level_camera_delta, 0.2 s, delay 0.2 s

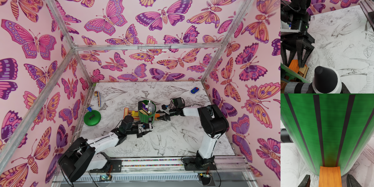R 129 825 436, -93 37 -2, -2 1 100, 49. L 56 763 304, 91 36 20, 11 24 -96, 31. Camera 888, -1 78 62, 100 1 0

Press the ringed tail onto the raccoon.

R500500500500500500501 L501499508499500500469
